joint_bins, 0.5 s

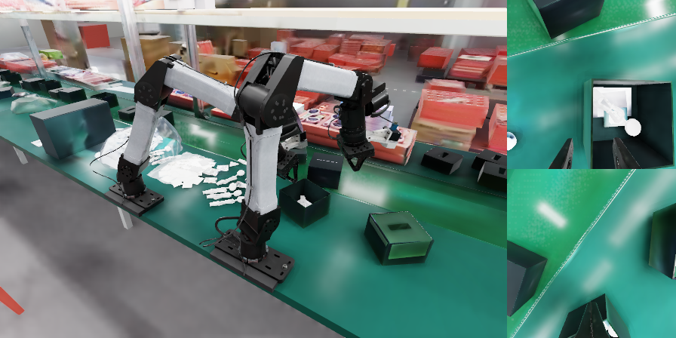R joints -22 92 77 -60 4 31, 315 -367 149, 22 -15 -96, -79 -61 -9, 0. L joints -66 117 93 -40 -13 -47, 235 -203 101, 39 -29 -87, -32 -93 17, 39. Camera -393 -500 545, 71 48 -52, 55 -83 -1

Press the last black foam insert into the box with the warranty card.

163 147 146 126 132 168 0 133 96 72 184 149 106 109
